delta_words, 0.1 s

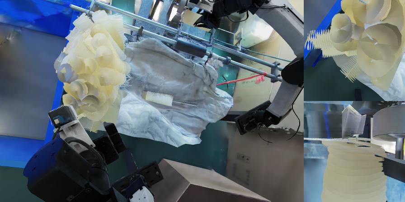R 322 654 362, -36 93 8, 25 1 97, 42. L -61 449 -59, -18 90 40, 90 -1 43, 95. Camera 754, 20 98 5, 98 -20 0

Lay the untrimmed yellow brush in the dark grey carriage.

R right 1 up 31 tipaway 0 open 1 L right 0
